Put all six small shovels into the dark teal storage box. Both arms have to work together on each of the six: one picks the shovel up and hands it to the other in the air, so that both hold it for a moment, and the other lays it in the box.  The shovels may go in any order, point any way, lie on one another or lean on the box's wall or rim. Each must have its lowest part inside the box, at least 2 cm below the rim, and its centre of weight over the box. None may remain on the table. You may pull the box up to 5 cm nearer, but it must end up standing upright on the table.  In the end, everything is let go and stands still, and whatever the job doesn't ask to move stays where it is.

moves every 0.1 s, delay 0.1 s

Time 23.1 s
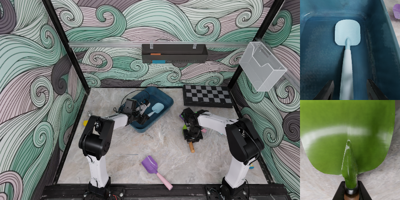C550 R559717348501600492600499502022 L493705390554567551570497429053

R474443501502511500490 L495450443511491492500
R457457500501519499490 L495476426510487491500
R449471499500525498490 L499485427511485490500
R444484500498530498490 L500480436515483488500
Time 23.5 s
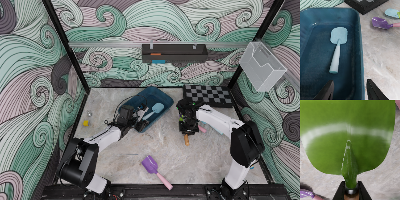C550 R545700352498600499600502491022 L493696365554560559574500432053

R444491502498533497490 L499473441517480486500
R451491504499533497490 L507472445517480486500
R457489504500531498490 L512474447514479486500
R473492502499524497490 L521481462510480489500
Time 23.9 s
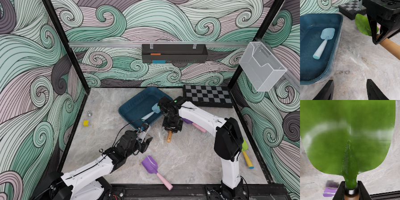C550 R524697354498600499594502465022 L501691340557545569576502435053

R486495500499518497490 L522488477506480492500
R499500499498512496490 L512490495504480493500
R505501499499508496490 L507486504504482493500
R505501500500504497490 L500477510504485490500
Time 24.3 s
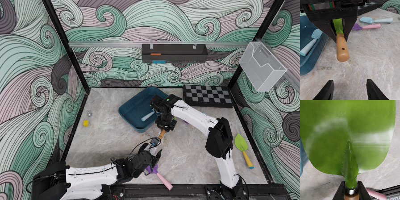C550 R519696354499600498588500452022 L509694330551545574581506441053

R504501501500502498490 L499476510504489490500
R504501501 L498481508503492492500
R503501501 L498485506503494493500
R503501502 L499485505503495494500
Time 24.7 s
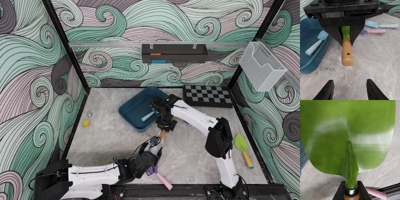C550 R520696353499600497587499450022 L509692332548542577584504446053

R503501502 L499485505502495494500
R502501501 L500487504502496495500
R502501501 L500489503502498496500
L500494501501499497500
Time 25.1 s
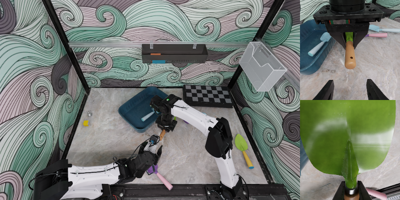C550 R520696354500600498587499450022 L509689333546538580586502449053

L500497500
hold
hold
hold
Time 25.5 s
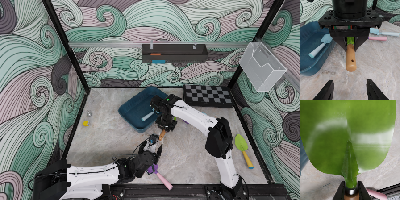C550 R520696354500600498587499450022 L509688333546537580587500450053

L504502506
L508503512
L516507522500500501500
L520509529
L520509528
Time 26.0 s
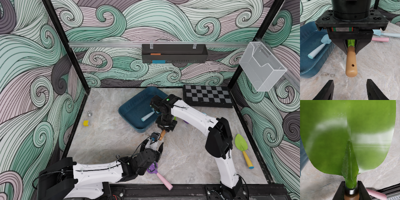C550 R520696354500600498587499450022 L511690339544538581588500453053

L518506523
L513501513501503499500
L509499506501503499500
L506499502501503500500
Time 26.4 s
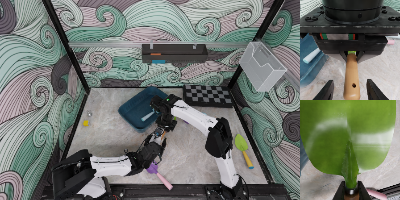C550 R520696354500600498587499450022 L515691344544537582588499453053

L504502502500503501500
L503503502500503502460
L503504502500503502460
L502504501500502502466
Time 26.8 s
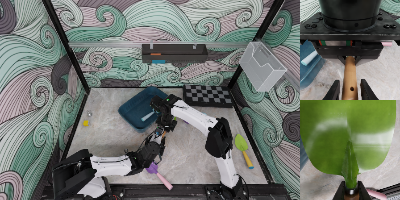C550 R520696354501600498587498450022 L516691344545536581587499452022

L501503501500501502478
L500503500499501502479
L500503500499501502479
L500503500
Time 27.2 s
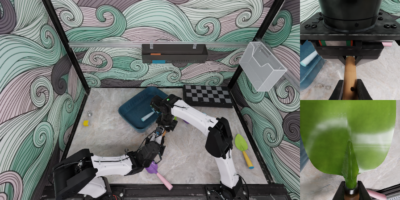C550 R521696354501600498587498450022 L516691345546536581587499451022

L500503499
R498500499 L499503499
R498500498 L499503499
R498500499500500500524 L499503499
R498500499500500500524 L499503499
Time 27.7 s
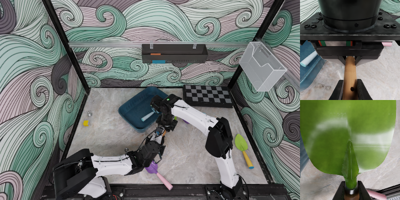C550 R521696354501600498587498450025 L516691345546537581587499451022

R498500499500500500520 L499503499
L499497501
L500494502502498497490
L500494502502498497490
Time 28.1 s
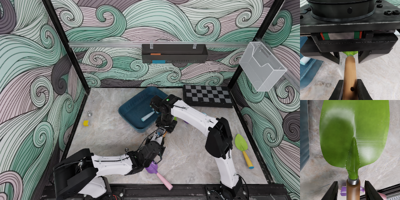C550 R520696354501600498587498450044 L516693344546540579586502449022

R501490502501501501500 L500494502502498497490
R502481504502500502500 L500494502502498497490
R509463504504498504500 L491494507501498497490
R516449502506495505500 L482494511
R534456487503485502500 L466493523500500499490
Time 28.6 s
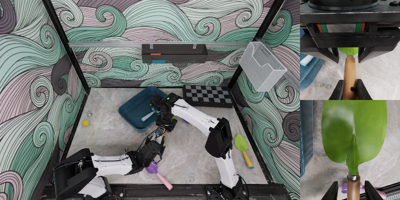C550 R520692354500600499587500452044 L514692347545538581587500452022

R549461474501476500500 L455493530499503501490
R542478461499469499500 L459496542495509504490
R525494455497466498500 L470501549491515508490
R499510455498464499500 L485505554487521510490
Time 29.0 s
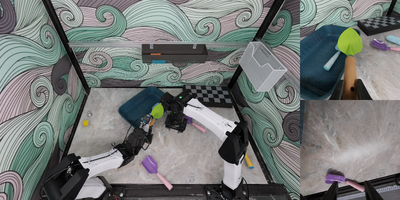C550 R533684344502600497596497472044 L495688364539539583591500458022

R482519453499463500500 L497504556486525510490
R472520453500463503500 L501506554484527510490
R471517455502465506500 L500509551483526510490
R471515458502466508500 L499510544483524509490
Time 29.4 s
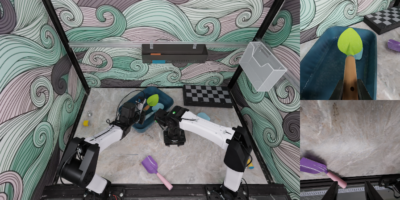C550 R528695327509599492599492510044 L490685390545552573584503446022

R471515458502467508500 L498512537483522508490
R469515458502467508500 L500514518485519506490
R469517457501467507500 L502515504486516504490
R471516461500470507500 L505516489488512502490
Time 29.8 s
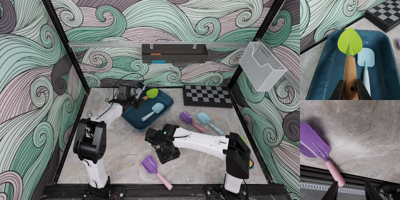C550 R519702311509599494590494543044 L487685405550561561576503435022

R474517465500473506500 L507512486491509501490
R481515476500480504500 L506510487493507500490
R487513485500485503500 L506507490495506499490
R492507494500491502500 L506505492496505498490
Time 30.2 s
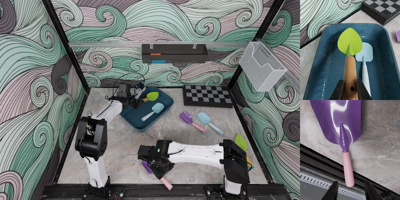C550 R513706300507600496577497563044 L487687403551565556573502432022

R496503499500495502500 L506504493496505498490
R498501501500497502500 L505503494497504498490
R498501501 L503502496498502499490
L502501498
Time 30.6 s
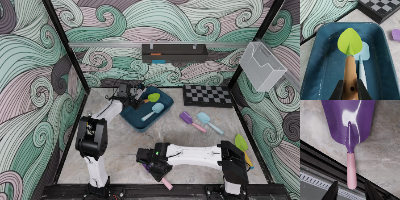C550 R512707300506600496576498565044 L488688402554566553571499429022

hold
hold
hold
hold
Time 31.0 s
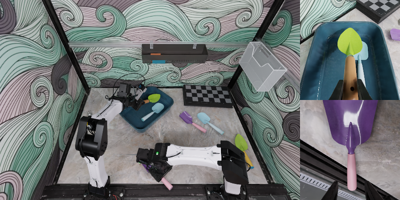C550 R512708300506600496575498567044 L489688401554566552571498429022

R500498500
R500498500
R500498500
R500498500
R500508501 L500509500
R501519501 L499518500
